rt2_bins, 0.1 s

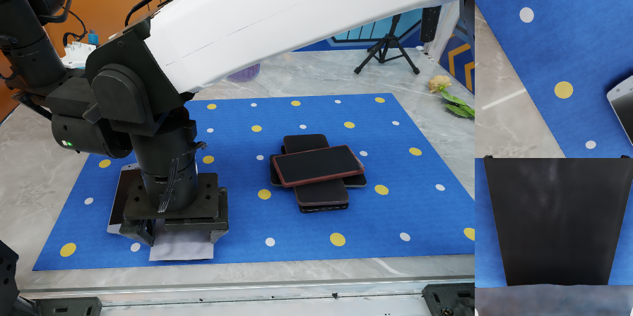R 99 104 45, -6 4 -100, 2 -100 -4, 78. L 285 293 107, 7 -3 -100, -42 -91 0, 80. Camera -108 26 392, 72 0 -70, -3 -100 -3

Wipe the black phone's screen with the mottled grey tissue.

0 128 128 128 128 128 128 72 128 128 128 128 128 128 39
